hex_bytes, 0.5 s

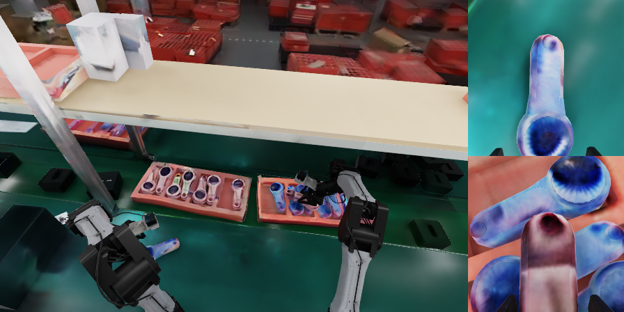R 322 809 557, -56 80 21, 41 5 91, 52. L -281 765 322, 43 89 18, 46 -5 -89, 57. Camera 871, 2 71 70, 100 -3 0

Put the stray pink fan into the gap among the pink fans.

7FF7F78068008008007E980080080080080080067D
